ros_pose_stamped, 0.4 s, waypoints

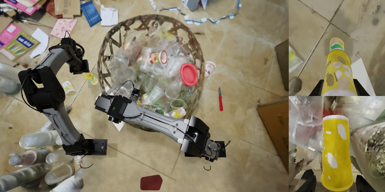R 168 75 284, 8 -6 -99, -34 -94 3, 59. L 442 384 173, 5 0 -100, 18 -98 1, 43. Camera 82 2 964, 25 1 -97, 1 -100 -1
right_pose: {position: {x: 0.1677, y: 0.0751, z: 0.2843}, orientation: {x: 0.984, y: -0.170, z: 0.046, w: 0.025}}
right_gripper: {position: 0.0591}
left_pose: {position: {x: 0.4420, y: 0.3840, z: 0.1732}, orientation: {x: 0.996, y: 0.090, z: 0.026, w: 0.001}}
left_gripper: {position: 0.0432}

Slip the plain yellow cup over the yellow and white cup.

right_pose: {position: {x: 0.1680, y: 0.0725, z: 0.2880}, orientation: {x: 0.985, y: -0.166, z: 0.036, w: 0.015}}
right_gripper: {position: 0.0583}
left_pose: {position: {x: 0.4497, y: 0.3880, z: 0.1780}, orientation: {x: 0.996, y: 0.083, z: 0.033, w: 0.001}}
left_gripper: {position: 0.0418}
